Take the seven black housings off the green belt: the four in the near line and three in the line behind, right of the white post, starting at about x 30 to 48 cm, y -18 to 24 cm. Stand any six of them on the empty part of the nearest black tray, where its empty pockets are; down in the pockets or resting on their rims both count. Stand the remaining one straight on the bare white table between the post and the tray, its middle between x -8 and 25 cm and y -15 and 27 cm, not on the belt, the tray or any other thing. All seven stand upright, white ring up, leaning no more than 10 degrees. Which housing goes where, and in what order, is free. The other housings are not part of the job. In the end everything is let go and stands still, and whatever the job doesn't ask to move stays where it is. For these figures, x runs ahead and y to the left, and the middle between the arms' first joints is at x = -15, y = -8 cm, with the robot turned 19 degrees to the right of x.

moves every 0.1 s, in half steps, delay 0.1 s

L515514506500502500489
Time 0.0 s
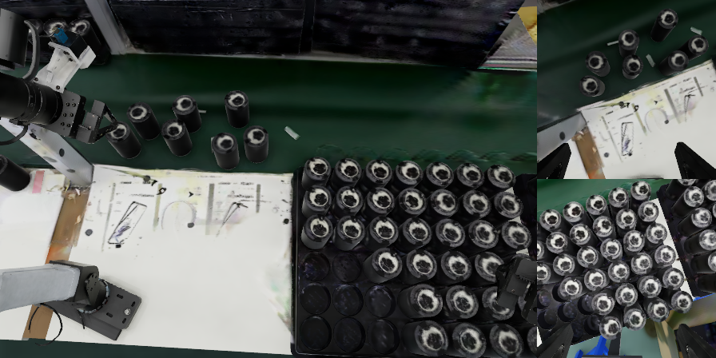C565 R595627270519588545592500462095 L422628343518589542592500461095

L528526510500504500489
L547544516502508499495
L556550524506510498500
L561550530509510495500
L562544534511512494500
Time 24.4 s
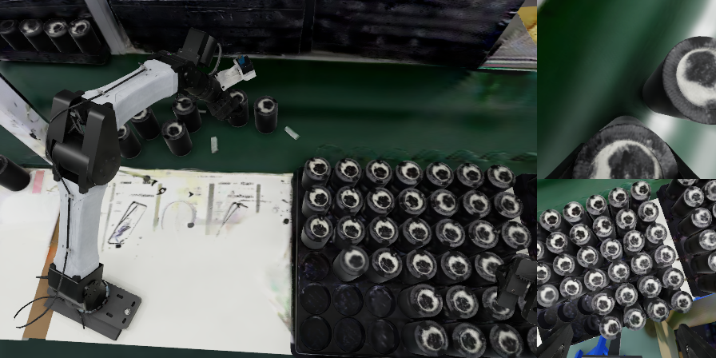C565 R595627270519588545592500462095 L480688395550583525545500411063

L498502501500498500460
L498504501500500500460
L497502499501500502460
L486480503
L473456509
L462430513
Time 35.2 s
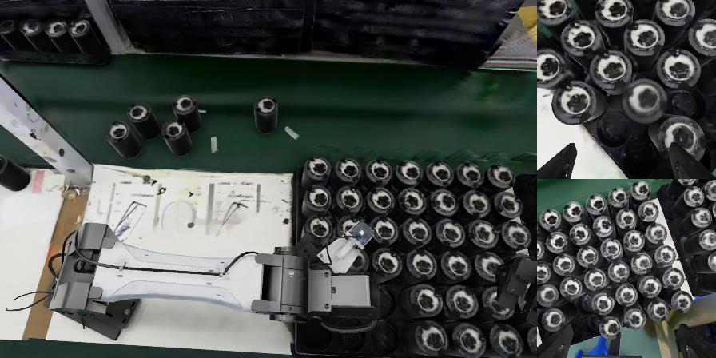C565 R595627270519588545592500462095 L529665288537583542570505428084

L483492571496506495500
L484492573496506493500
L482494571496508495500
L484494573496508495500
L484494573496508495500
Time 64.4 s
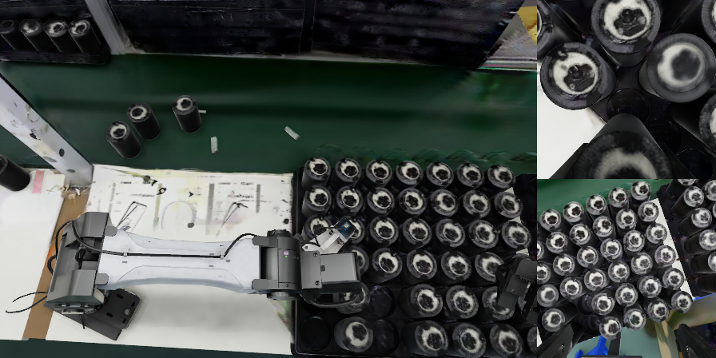C565 R595627270519588545592500462095 L522675288526592528565504425061

L512472511502496493490
L510472511502496493490
L508474510502496493490
L508474510502496493490
L505476509502496493490
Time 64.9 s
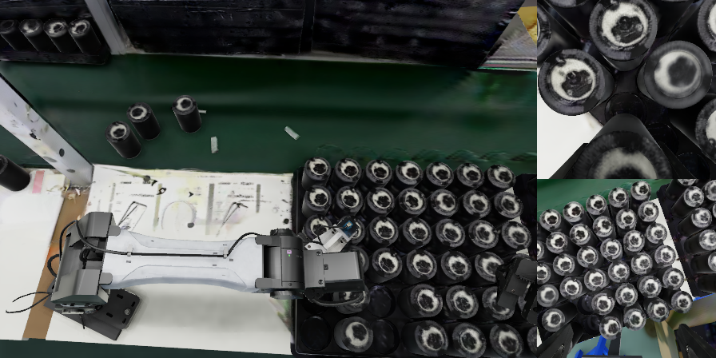C565 R595627270519588545592500462095 L523675288527592528566504425061

L503480508501496496490
L499486504
L499488503
L498492501
L496494499
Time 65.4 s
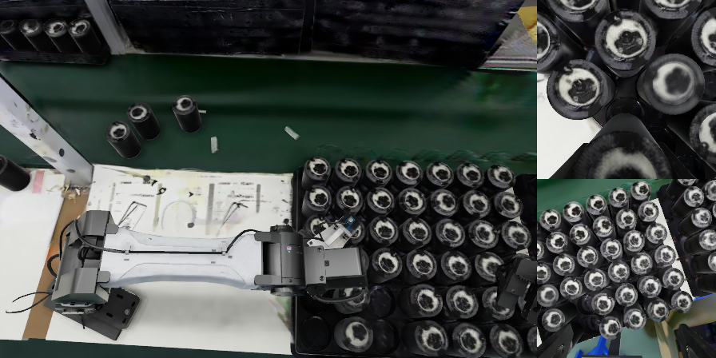C565 R595627270519588545592500462095 L524673290529591529567503426061

L497494499
L497494499
L500494500
L500494500
L500494500
L500494500
L500494500
L500496500
hold
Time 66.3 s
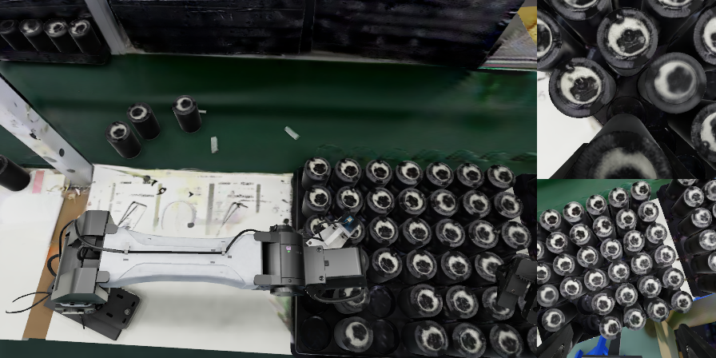C565 R595627270519588545592500462095 L524673290528591529567503426061

hold
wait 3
L507516502
L515532506
L520538510
L521546512
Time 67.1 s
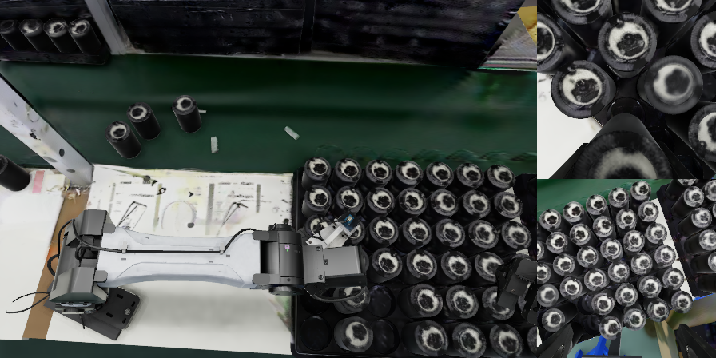C565 R595627270519588545592500462095 L524672290530591529568502426061

L517548507
L511552503502502506490
L508550499501504508490
L508548497501504508490
L506550498501504508490
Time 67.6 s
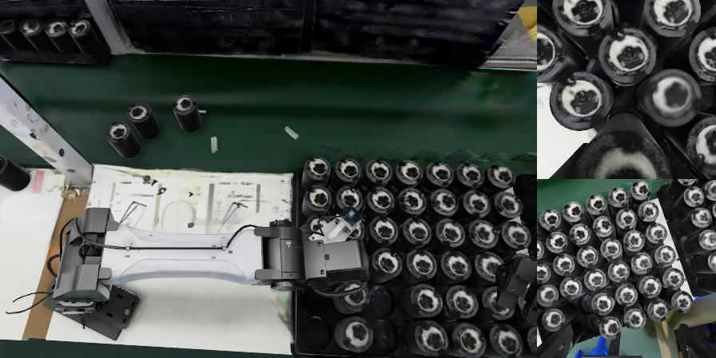C565 R595627270519588545592500462095 L526672292532590530569500427061

L506550500501504508490
L506556500504504507490
L504564501506504504490
L500572500508504504490
L499568496509504501490
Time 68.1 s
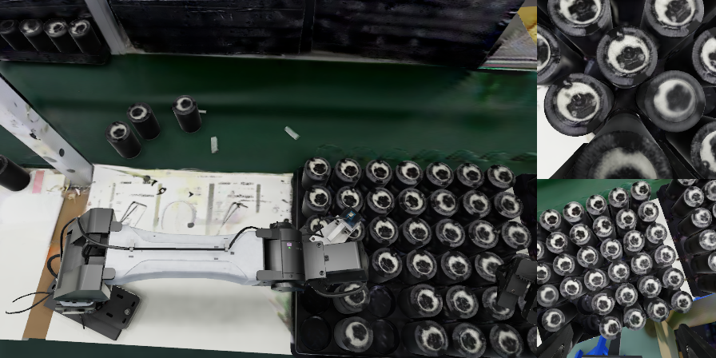C565 R595627270519588545592500462095 L526677292532590531569501427061

L504554492509504497490
L503544495509504497490
L501530497508502497514
L501518497506502500512
L501510497504502501511
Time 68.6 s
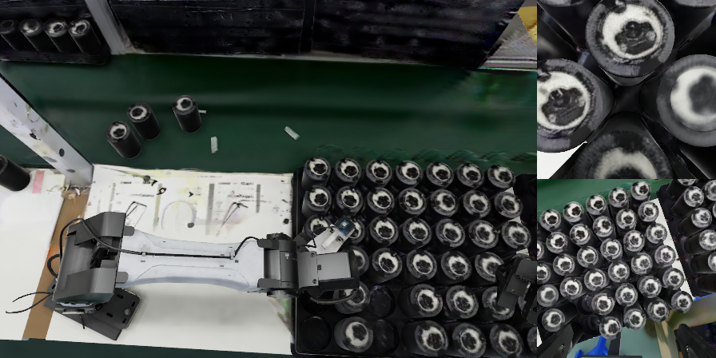C565 R595627270519588545592500462095 L526683292534588534569501427072

L499512496
L498512494
L497512492
L492490490
L487468485
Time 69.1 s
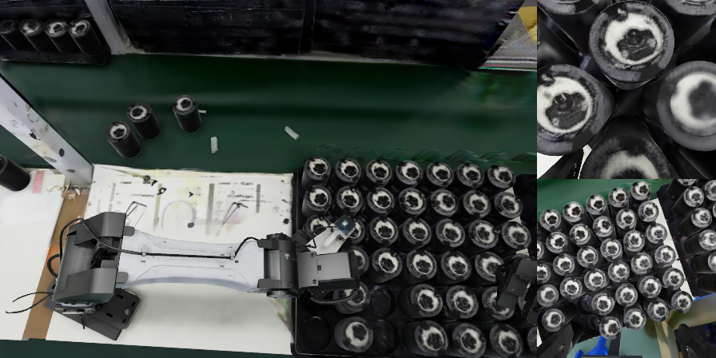C565 R595627270519588545592500462095 L526683292534587535569502428072

L482440483
L479416482
L473406494500498500512
L460412507501494502512
L442442530500490506507
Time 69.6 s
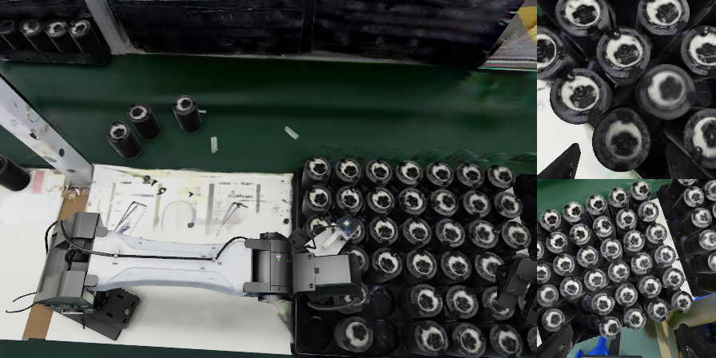C565 R595627270519588545592500462095 L525670290537586535567501426081

L435464547499488509500
L432490567499484509500
L428508576499484509500
L430520574497486511500
L439518569498488507500
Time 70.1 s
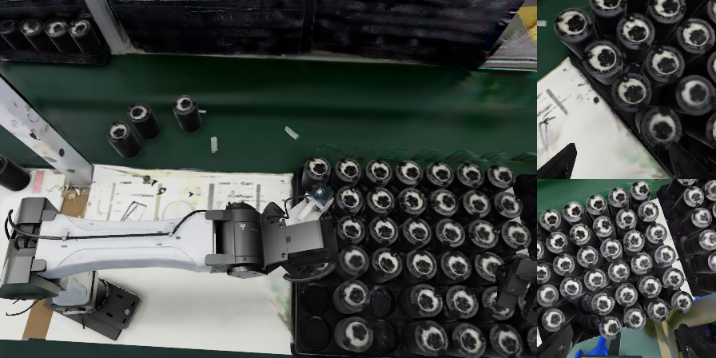C565 R595627270519588545592500462095 L511662302532586539575502434084

L445514564497488505500
L447510564496488501500
L452508564496488501500
L452510564496488501500
L452512564496488501500
